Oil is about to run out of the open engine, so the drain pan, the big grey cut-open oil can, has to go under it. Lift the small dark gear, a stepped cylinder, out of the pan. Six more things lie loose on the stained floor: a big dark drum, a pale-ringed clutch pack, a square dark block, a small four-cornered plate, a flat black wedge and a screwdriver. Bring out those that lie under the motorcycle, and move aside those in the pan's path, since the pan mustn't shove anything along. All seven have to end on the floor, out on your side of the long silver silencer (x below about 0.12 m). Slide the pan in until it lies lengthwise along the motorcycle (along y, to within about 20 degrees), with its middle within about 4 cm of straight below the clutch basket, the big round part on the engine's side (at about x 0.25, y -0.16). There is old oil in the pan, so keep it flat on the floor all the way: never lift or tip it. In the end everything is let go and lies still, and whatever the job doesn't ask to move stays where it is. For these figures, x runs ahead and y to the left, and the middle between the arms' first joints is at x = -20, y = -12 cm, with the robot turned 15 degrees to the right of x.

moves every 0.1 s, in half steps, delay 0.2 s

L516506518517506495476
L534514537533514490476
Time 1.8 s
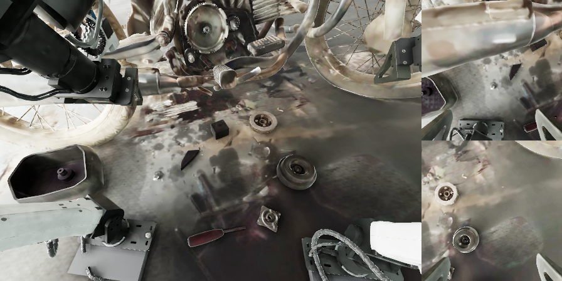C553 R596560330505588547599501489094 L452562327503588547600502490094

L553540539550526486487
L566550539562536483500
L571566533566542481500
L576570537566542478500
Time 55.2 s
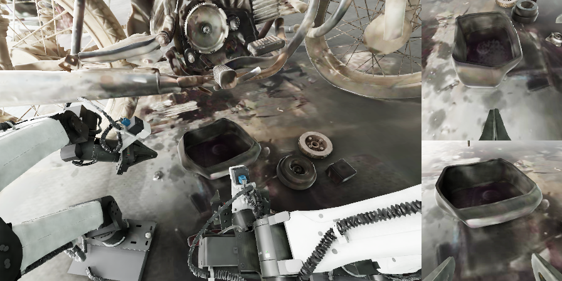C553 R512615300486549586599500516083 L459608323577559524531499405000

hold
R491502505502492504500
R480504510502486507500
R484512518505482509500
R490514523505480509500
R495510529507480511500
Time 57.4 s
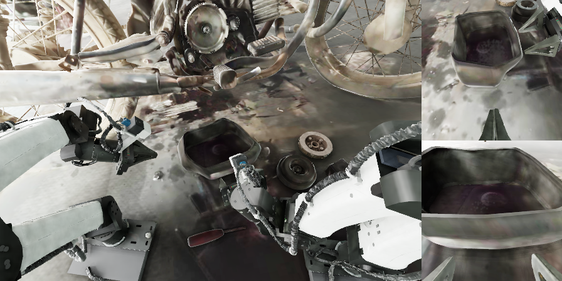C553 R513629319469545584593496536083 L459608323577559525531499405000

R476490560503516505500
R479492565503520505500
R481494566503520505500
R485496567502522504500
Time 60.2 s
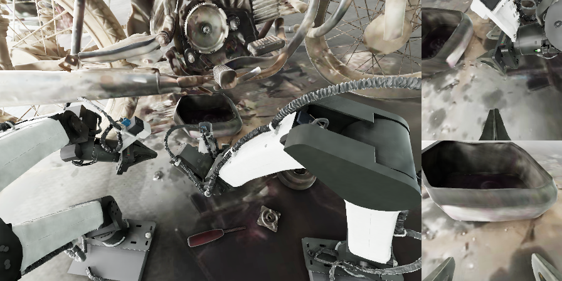C553 R496624340501549587600496502084 L459608324577559525531499405000

R513466490503506505500
R513474500503506505500
R508470503505504507500
R503468505507504508500
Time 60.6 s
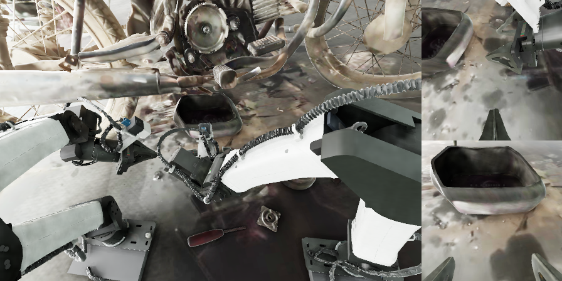C553 R497621336501551586600495501084 L459608324577559525531499405000

R503468505508504509500
R502470507507504508500
R503480505505502507500
R502492504
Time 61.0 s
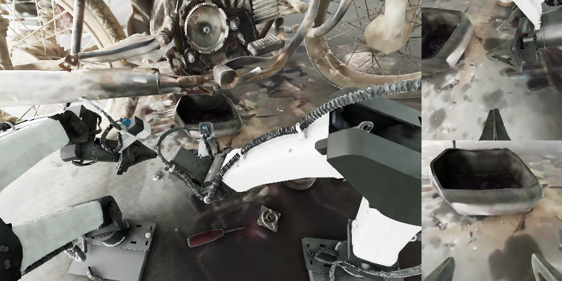C553 R497619336501549587600497500084 L459608324577559525531499405000

hold
R502504501
R502504501
R503504500
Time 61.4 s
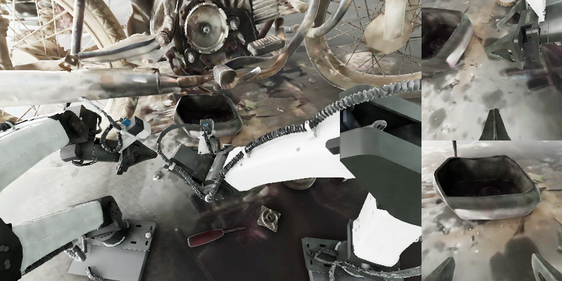C553 R497617336501548588600499500084 L459608324577559525531499405000

R503504500
R503504500
hold
hold
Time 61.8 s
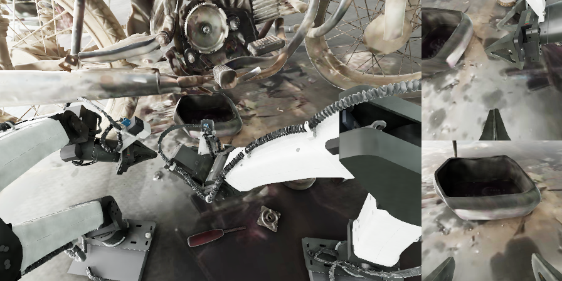C553 R497617336501548588600499500084 L459608324577559525531499405000

hold
L497504533508490493500
L494506566516480490500
L493514586519472482500
L495518598520468478500
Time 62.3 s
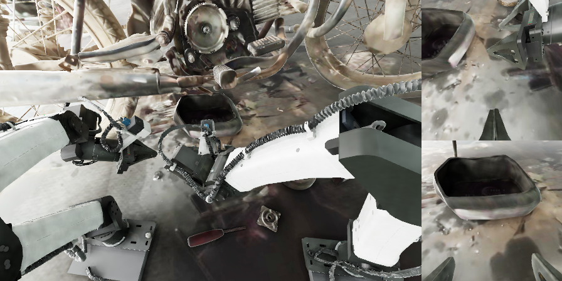C553 R497617336501548588600500500084 L458609326576558529535502406000

L497518594520468475500
L498512593521472476500
L500504587524474479500
L502500585526476480500
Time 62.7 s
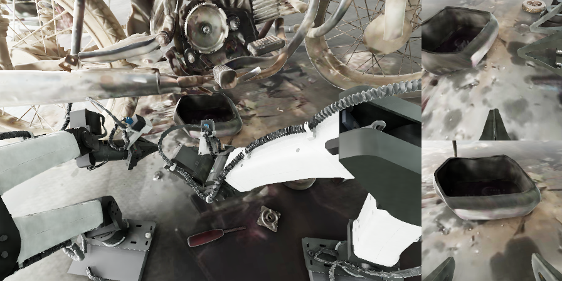C553 R497617336501548588600500500084 L457616337574550544550501414000

L501496580526478483500
L500494581527478485500
L499496583527478488500
L499502583526478490500
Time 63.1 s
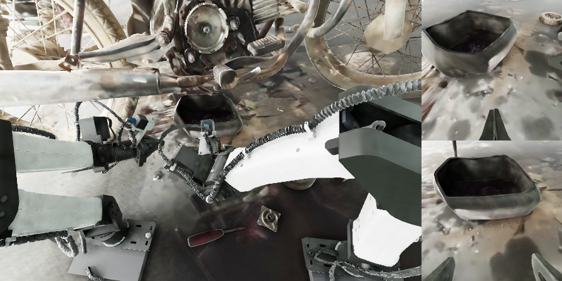C553 R497617336501548588600500500084 L458621346574541554559499420000

L509508583519480492500
L521510583515482494500
L532502576513486500500
L535494576512490501500
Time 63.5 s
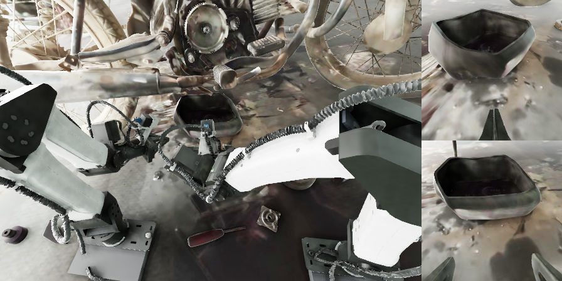C553 R497617336501548588600499500084 L461628353572538558564494424000

L530482572514490501500
L527488562512492501500
L523492551509492502500
L522492550509494502500
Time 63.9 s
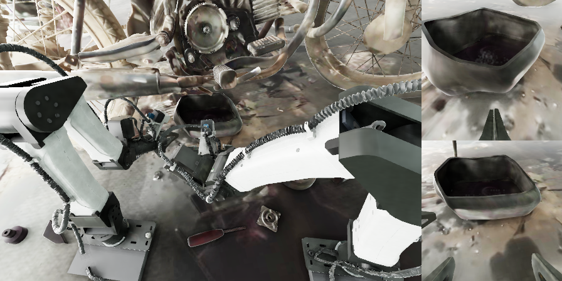C553 R497617336501548588600499500084 L468629360572538558565494424000

L522490550510494503500
L523490549509494502500
L524492547509494502500
L524494547509494502500
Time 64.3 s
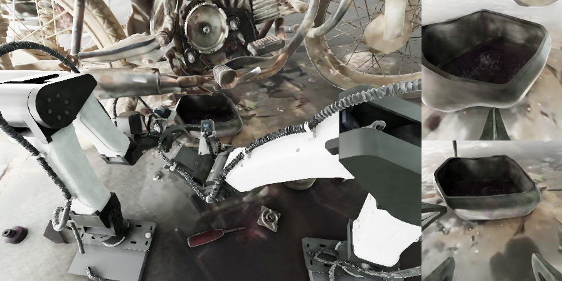C553 R497617336501548588600499500084 L472629364572538558565495424000

L530492549510494500500
L533488549510496500500
L522484537513498500500
L510482526514500498500
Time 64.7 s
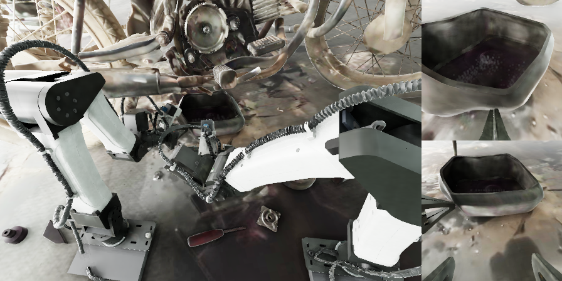C553 R497617336501548588600499500084 L476630367571539558565495424000

L489484507513500500500
L476484491513502500500
L462482480513500500500
L450476473513498500500
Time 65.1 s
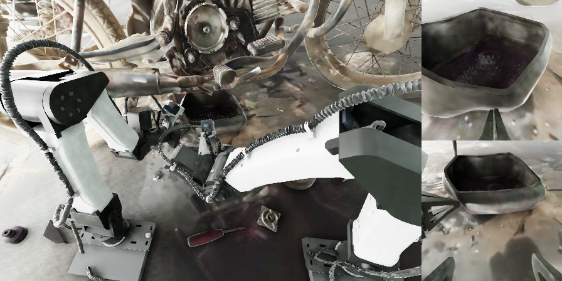C553 R497617336501548588600499500084 L476630367571539558565494424000

L467468487517500501500
L487468500519502502500
L500480503516504502500
L503484502513504503500
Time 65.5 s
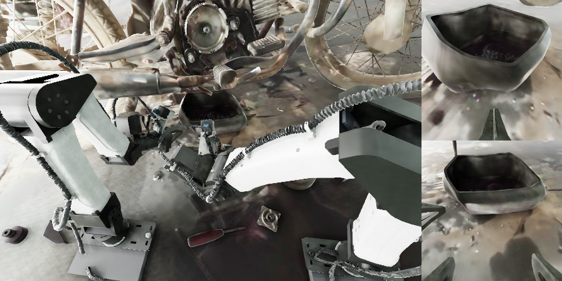C553 R497617336501548588600499500084 L469629364570539560567493426000

L502484504513504503500
L502484504513504503500
L502484504513502503500
L502486504512502501500
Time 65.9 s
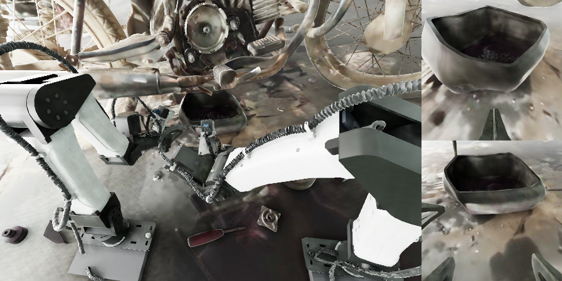C553 R497617336501548588600499500084 L469629363570538560566494425000

L499488504507500501500
L499492504
L500496503
hold
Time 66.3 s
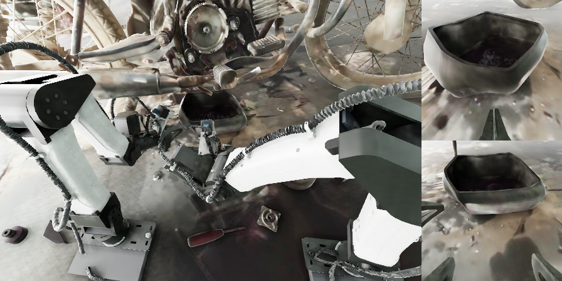C553 R497617336501548588600499500084 L470627364571536561566498425000

hold
hold
L485510468492508501540
L472516435486514502540
L458514398480520502540
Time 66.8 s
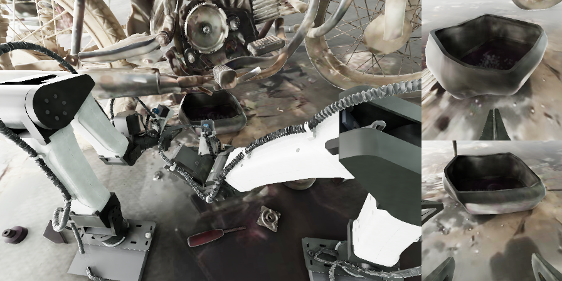C553 R497617336501548588600499500084 L470627364571535561565499424015

L455514376473522502540
L465508376472526503540
L477506377469526504527
L493506380466528504511
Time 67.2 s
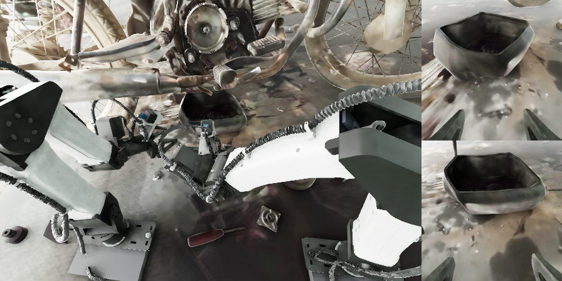C553 R497617336501548588600499500084 L460623352572538558562502422082

L499500385468530502500
L499482398472530503500
L499470405476528504500
L500464429483522502500
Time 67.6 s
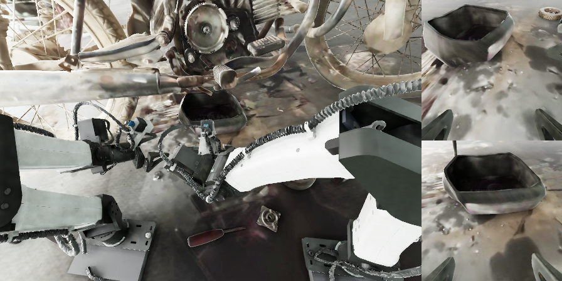C553 R497617336501548588600499500084 L455620340574546549554502416093

L500464452487516500500
L506478464485510496500
L507486472487506494500
L509492476486504492500
